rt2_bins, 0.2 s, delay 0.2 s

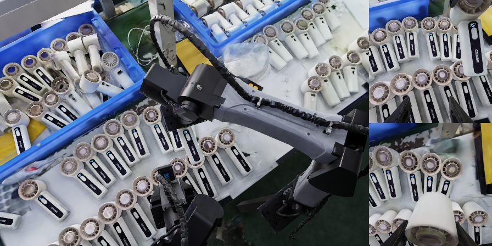R 356 -121 180, 27 -1 -96, -25 -97 -6, 59. L 226 -3 159, 70 -22 -68, -32 -95 -2, 52. Camera 150 1 761, 30 -20 -93, -56 -83 -1

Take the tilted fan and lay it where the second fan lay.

0 125 140 128 124 126 123 135 128 128 128 128 128 128 114
